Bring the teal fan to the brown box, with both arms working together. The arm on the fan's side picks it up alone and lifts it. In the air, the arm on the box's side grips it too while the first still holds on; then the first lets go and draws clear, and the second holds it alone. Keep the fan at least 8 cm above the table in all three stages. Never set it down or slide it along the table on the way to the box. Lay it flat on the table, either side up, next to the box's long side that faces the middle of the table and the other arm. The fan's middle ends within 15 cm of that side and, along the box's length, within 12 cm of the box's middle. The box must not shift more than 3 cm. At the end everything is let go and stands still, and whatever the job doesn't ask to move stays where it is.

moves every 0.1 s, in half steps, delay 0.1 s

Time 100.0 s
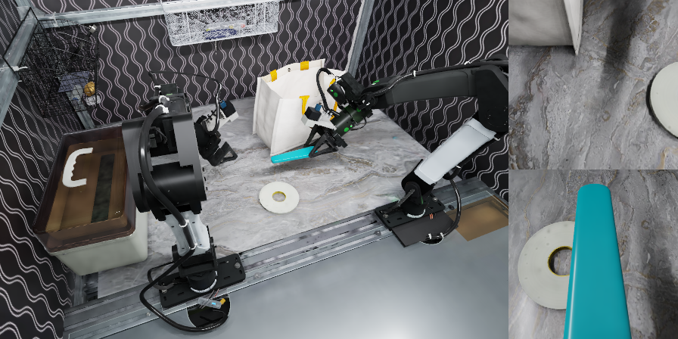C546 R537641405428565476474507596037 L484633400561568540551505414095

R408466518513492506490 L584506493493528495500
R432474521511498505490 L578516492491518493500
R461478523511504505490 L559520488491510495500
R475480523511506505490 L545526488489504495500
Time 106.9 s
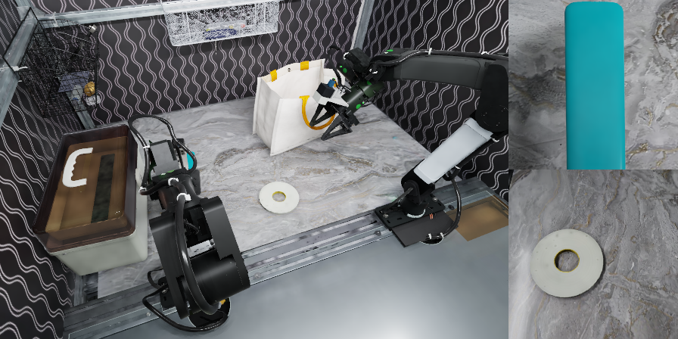C546 R545626409427563474467500594066 L453654385492569572599500511026

L458526532532472510490
L466534517519480508490
L476540503510486503490
L484530498506490501490
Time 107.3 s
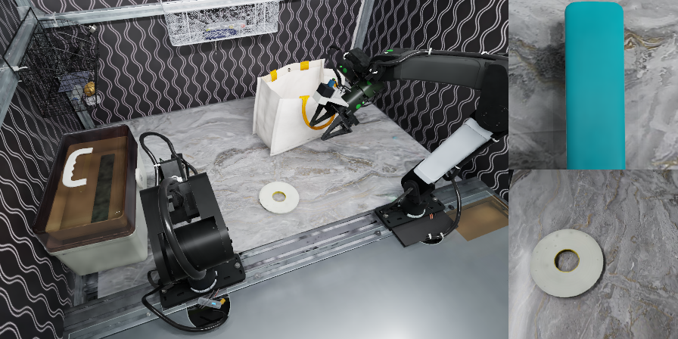C546 R545626409427563474467500594066 L450667385484569571597500523026

L489526493502492500490
L490508499504492503490
L490502497504492503490
L491502495502494502490
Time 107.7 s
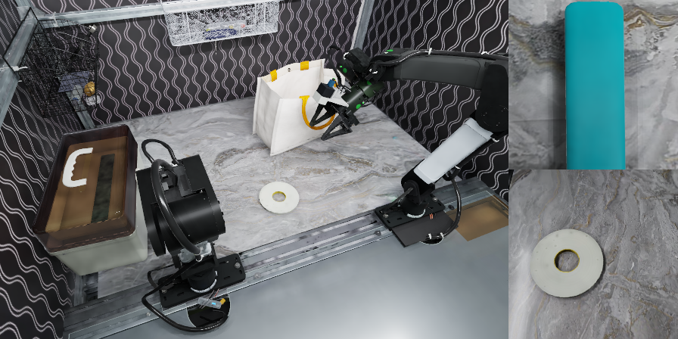C546 R545626409427563474467500594066 L450671384484570570597499524026

L491502495502494502490
L493502495502494502490
L493502495502494502490
L493502495
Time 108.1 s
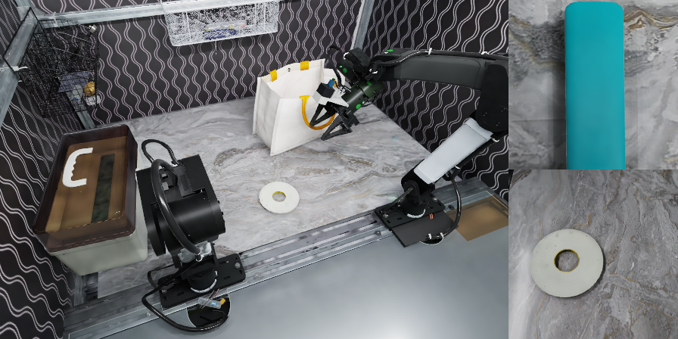C546 R545626409427563474467500594066 L450671384483569570597499524026

L493502495
L494502497
L496502497
L496502497
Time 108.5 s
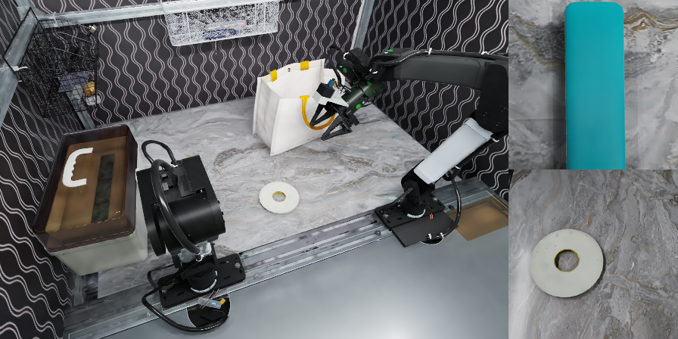C546 R545626409427563474467500594066 L450671384482568571597499526026

L498502496
hold
hold
hold
